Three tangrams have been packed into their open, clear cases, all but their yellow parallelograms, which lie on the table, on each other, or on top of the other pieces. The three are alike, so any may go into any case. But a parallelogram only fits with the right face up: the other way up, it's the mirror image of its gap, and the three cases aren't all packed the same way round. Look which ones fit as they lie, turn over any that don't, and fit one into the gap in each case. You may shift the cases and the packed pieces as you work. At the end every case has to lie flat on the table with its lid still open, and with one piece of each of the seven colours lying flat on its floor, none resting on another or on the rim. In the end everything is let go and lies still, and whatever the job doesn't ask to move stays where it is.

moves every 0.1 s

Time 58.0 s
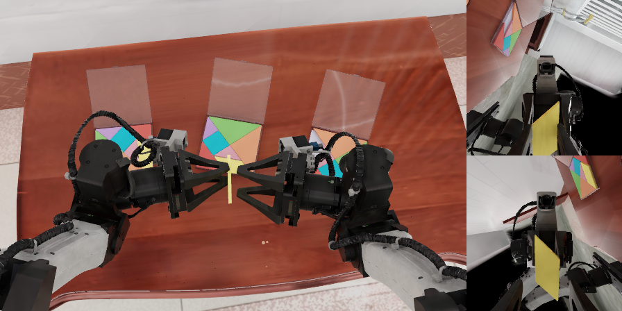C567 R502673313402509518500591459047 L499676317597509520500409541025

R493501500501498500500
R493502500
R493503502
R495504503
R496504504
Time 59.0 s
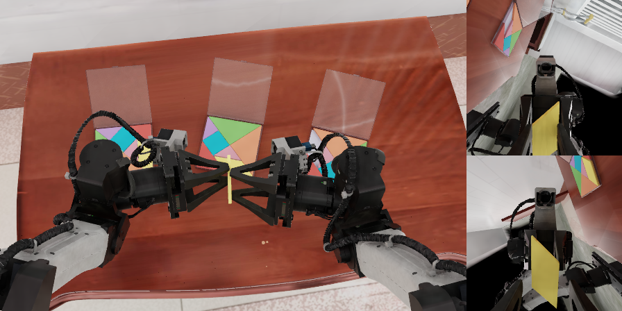C567 R500674313402509517501592460047 L499676317597510520501409541025

R499500502
R499498502
R499498502
R499498502
R500498501
hold
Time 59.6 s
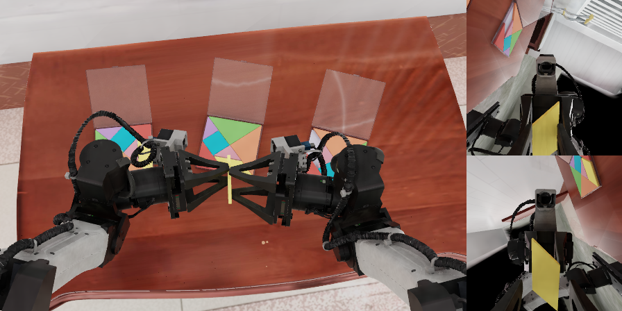C567 R499674313402509517501592460047 L499676317597510520501409541025

hold
hold
R500499500500499500469
R500499500500499500469
R500500500500499500484
R500500501500500500492
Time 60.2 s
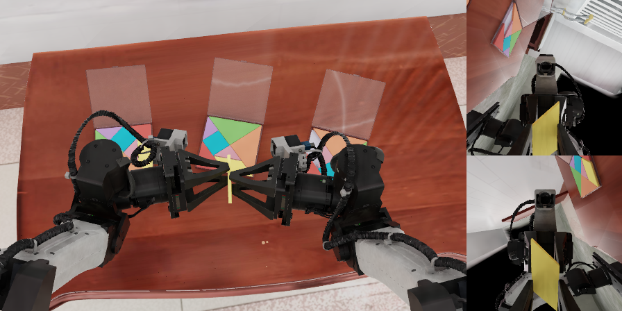C567 R499674313402509517501592460025 L499676317597510521500409541025

R500500501500500500492
R500500500500500500492
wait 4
L500500500500500500521
L500500500500500500521
L500500500500500500514
hold
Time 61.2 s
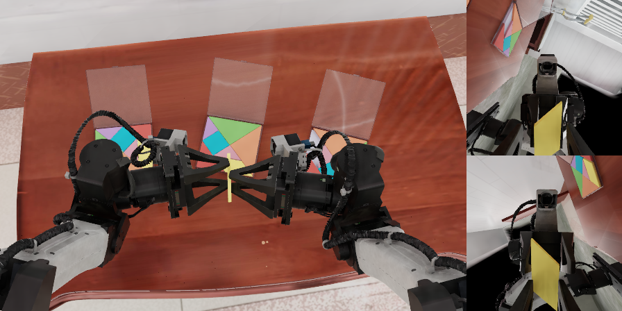C567 R499673314402508517501592460025 L499676317597510521501409541044

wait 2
R507502500 L494500500
R513502501 L488500500
R521504505500502498490 L477500501502497502500
R528506507500504496490 L468498500504495504500
R528509509501507491490 L467496497507493508500
R524509511502510487490 L470497493509491511500
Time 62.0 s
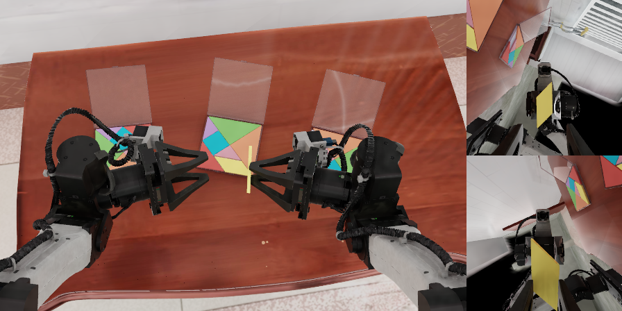C567 R508675318404513525502592460025 L490675320594514530502407537044

R521513511501510483490 L474502491508491515500
R522520514499513479490 L473508493507488518500
R523524515498513475490 L472512496506488521500
R524525514498512473490 L471511500506488523500
R524524512498509472490 L471510500505489525500
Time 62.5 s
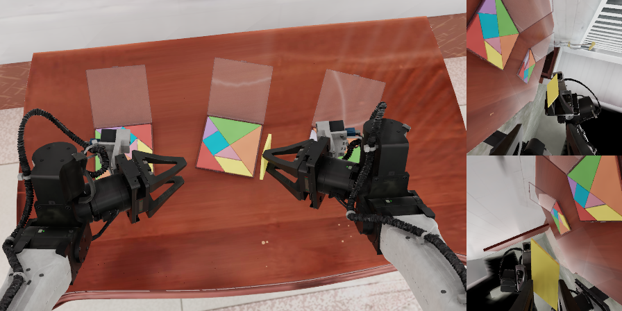C567 R514679325414535538519590460025 L480676319585529544519406527044

R525524511497508471490 L470509498505490526500
R525525510496505471490 L470508496504492527500
R525526509495503470490 L470508495503494527500
R524528507493501470490 L471508495502496528500
R524528504493499469490 L471508495501497528500
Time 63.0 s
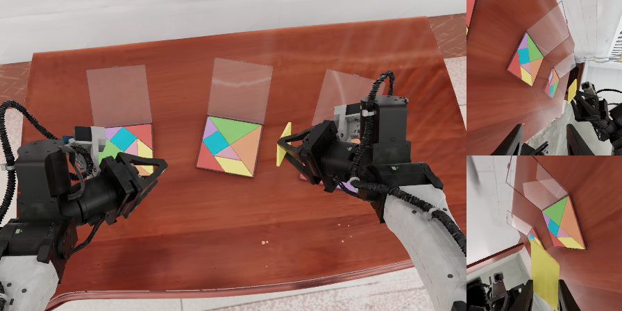C567 R522684333433561543544579457025 L471679319568551553546415524044

R523526503492497470490 L471506494501498529500
R522525501491495470490 L470504494501499529500
R521524501491493470490 L470503494500501529500
R521523499490492471490 L470503494499502528500
R521522498490490471490 L470504494497504528500
